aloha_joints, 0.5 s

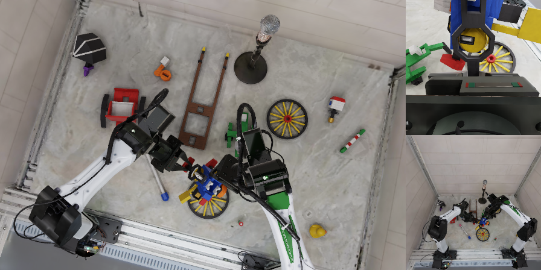R joints 30 101 101 -82 -32 47, 253 -53 229, -18 51 -84, 29 85 45, 32. L joints -25 102 75 -54 47 -99, 262 42 146, -23 -71 -66, -94 35 -5, 15. Camera 236 -15 1139, 13 3 -99, 24 -97 0
[-0.438, 1.779, 1.309, -0.937, 0.828, -1.726, 0.17, 0.524, 1.767, 1.758, -1.435, -0.559, 0.825, 0.35]

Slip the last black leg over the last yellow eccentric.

[-0.470, 1.781, 1.287, -0.876, 0.823, -1.773, 0.00, 0.524, 1.766, 1.756, -1.434, -0.559, 0.828, 0.21]
